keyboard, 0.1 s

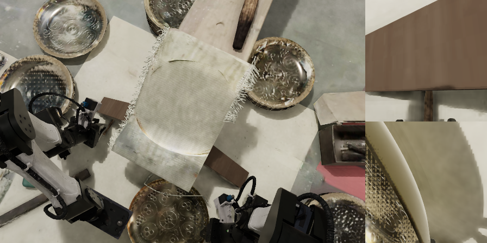R 66 984 -128, -61 79 -11, 77 56 -29, 5. L -270 984 215, 44 76 47, 85 -18 -49, 34. Camera 1039, 0 98 22, 100 0 0

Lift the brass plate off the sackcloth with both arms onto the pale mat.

R> f1 x5
